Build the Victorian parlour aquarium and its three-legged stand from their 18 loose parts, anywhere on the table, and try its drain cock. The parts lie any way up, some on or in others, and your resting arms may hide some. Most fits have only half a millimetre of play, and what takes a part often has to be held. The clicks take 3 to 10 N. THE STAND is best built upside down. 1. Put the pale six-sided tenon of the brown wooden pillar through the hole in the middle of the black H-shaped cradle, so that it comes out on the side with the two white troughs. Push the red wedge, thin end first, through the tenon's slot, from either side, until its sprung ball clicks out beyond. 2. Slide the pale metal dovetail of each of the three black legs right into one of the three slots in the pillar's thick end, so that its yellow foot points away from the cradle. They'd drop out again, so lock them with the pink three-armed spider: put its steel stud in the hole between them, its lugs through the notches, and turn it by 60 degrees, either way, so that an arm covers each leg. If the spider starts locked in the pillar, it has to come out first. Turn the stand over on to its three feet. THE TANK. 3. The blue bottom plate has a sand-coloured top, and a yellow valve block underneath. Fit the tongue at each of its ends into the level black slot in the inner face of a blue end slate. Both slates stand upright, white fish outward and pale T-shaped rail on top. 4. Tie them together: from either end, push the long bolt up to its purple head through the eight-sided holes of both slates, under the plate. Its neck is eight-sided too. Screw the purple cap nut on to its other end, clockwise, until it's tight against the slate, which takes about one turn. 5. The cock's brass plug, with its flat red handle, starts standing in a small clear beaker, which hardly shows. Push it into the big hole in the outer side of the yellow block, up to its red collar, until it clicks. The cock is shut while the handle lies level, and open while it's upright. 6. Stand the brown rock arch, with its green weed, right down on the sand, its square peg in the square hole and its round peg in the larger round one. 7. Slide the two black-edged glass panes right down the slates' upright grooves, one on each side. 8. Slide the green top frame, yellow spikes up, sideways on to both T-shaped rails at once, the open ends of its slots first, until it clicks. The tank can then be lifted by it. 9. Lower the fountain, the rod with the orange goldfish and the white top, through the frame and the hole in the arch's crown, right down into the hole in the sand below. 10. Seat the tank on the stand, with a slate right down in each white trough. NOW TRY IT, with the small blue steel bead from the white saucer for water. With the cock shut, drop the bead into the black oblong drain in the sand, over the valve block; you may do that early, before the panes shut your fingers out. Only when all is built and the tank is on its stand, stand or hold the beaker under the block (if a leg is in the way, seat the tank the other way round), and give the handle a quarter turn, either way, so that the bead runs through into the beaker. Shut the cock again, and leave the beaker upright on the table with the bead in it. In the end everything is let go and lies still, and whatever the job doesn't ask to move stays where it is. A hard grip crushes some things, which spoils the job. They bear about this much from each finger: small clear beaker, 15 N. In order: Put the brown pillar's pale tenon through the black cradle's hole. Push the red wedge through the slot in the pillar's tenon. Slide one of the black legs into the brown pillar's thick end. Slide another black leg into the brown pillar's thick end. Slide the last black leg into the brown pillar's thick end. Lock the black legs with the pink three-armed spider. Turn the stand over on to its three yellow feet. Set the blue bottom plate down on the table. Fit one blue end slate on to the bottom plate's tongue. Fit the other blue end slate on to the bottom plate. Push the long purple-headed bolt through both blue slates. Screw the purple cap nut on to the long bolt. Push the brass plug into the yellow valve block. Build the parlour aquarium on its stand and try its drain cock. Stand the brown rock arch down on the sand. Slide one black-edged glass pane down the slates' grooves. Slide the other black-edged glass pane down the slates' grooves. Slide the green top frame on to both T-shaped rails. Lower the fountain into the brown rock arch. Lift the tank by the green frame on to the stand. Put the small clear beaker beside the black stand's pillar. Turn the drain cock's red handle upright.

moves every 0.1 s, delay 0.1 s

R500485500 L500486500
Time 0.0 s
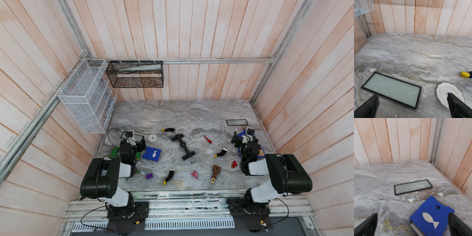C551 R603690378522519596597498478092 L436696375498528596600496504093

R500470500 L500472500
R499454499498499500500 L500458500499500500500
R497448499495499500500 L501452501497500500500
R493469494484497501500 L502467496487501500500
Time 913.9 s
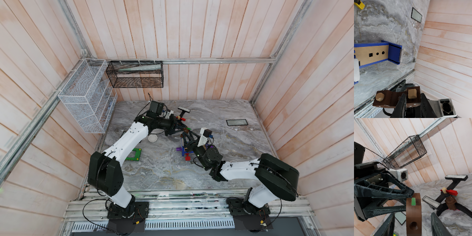C551 R513661360451491586572551547047 L511657365586549515546414521020

R498505499
R499502499
hold
hold
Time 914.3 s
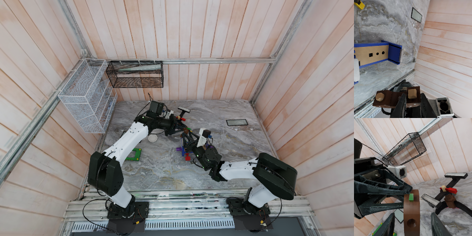C551 R513662360450491586572550547047 L511657365586549515546414521020

hold
R499502499
R499502499
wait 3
R500501499500500499460
R500501499500500499460
R500501499500500499480
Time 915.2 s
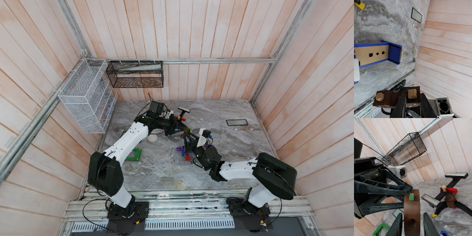C551 R513662360450491586572550547024 L511657365586549515546414521020

R501501500499500499489
R501501500499500499489
R501502500499500499489
hold
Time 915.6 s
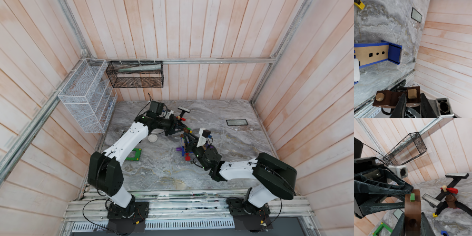C551 R513662360450491586572550548020 L511657365586549515546414521020

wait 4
L500500500500500499514
hold
L500500500500500500496
R501497499 L501501500501500500488
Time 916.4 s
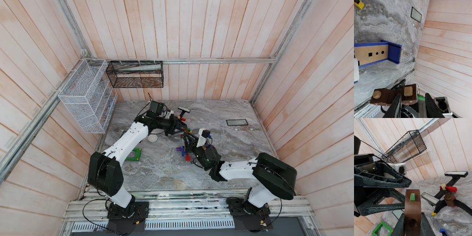C551 R513663360450492586573550547020 L511657365586549515545414522026

R500498499 L501500501501500500494
L501500502
L501500502
L500500502
L499499502502500499511
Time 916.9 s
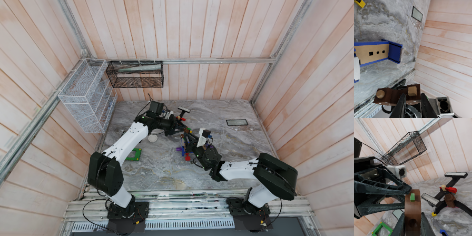C551 R513662360450492586573550547020 L511657365586549514546414522021

L497497501502500499511
L493495500502500500518
R501497500 L490494499501500500512
R501497500 L482492498501500500508
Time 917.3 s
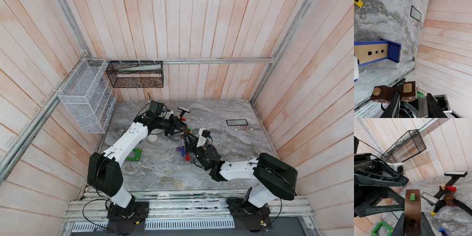C551 R513663360450493586573549547020 L510656364586548514545413521042

R501497500 L478490498
R501497500 L479489497
R501497500 L483489496
R501497500 L487490496
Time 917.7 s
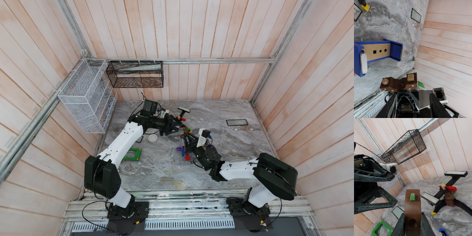C551 R513663360449493586573549547020 L504654364586548515545413521044

R501497500 L488492496
R501497500 L490493497
R501497500 L490493498
R501497500 L491493498
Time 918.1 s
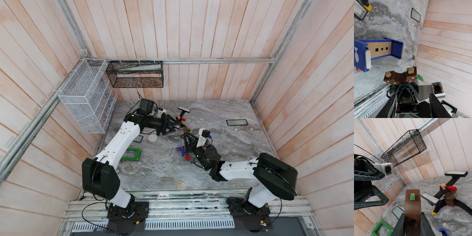C551 R513663360449493586573550547020 L500652363587548515545413521044

R501497500 L490492499
R501497500 L493493499
R501498500 L495494499
R501498500 L498496499
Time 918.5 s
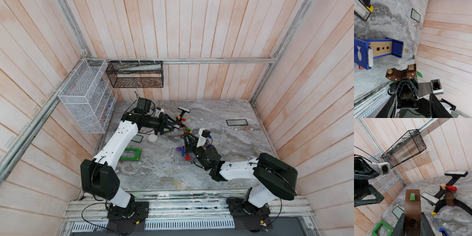C551 R513663360449493586573550547020 L498651362587548515545413521044

R501498500 L498497500
L498497501
L498497501
L498497501
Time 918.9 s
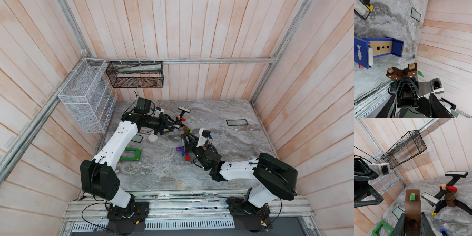C551 R513663360449492586573550547020 L498651362587548514545413521044

L498497502
L499497502
L500498501
hold
